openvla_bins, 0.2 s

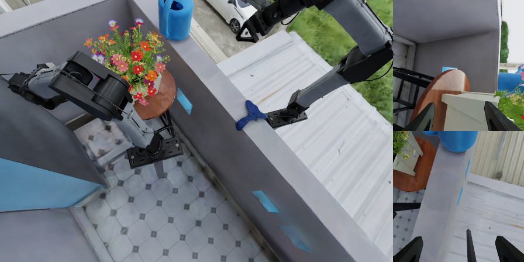R 166 -337 659, -56 4 83, 58 -70 42, 89. L -413 -206 726, 18 -63 76, 44 -64 -63, 62. Camera 777, 14 -34 -93

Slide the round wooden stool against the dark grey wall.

148 125 130 125 138 142 248 127 139 137 124 136 109 173
